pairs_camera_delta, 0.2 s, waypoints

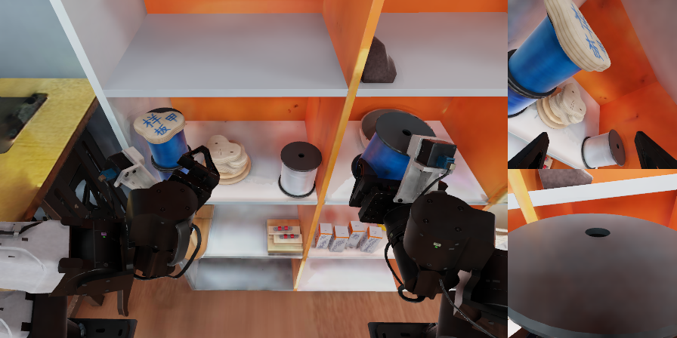R 212 -1 474, 4 -69 72, 99 11 4, 75. L -109 -3 515, 8 -62 78, 59 -60 -54, 84. Camera 862, -1 -65 -76

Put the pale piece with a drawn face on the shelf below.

R: position x=+36 y=+7 z=+2 rotation rx=-2.5 ry=+2.7 rz=-5.8 grip=-41 | L: position x=+25 y=+13 z=+15 rotation rx=-4.2 ry=-10.2 rz=+15.7 grip=+1
